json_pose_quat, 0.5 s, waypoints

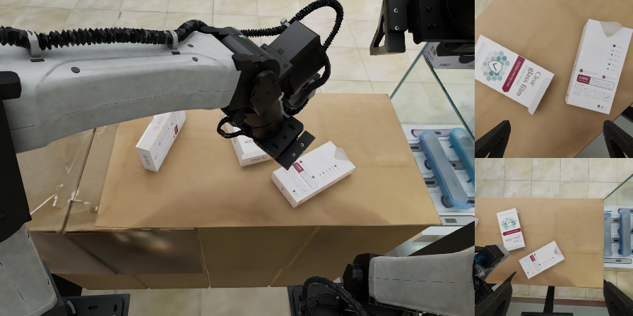R 281 -284 313, 48 2 -87, 0 -100 -2, 94. L 270 -119 126, 30 -29 -91, -73 -68 -2, 94. Camera -52 -20 558, 55 -6 -84, -5 -100 4
{"right": {"position": [0.281, -0.284, 0.313], "rotation": [0.009, -0.968, 0.000, -0.250], "gripper": 0.094}, "left": {"position": [0.270, -0.119, 0.126], "rotation": [0.075, 0.894, -0.393, 0.200], "gripper": 0.094}}

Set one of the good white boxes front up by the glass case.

{"left": {"position": [0.272, -0.214, 0.100], "rotation": [0.110, 0.849, -0.473, 0.205]}}
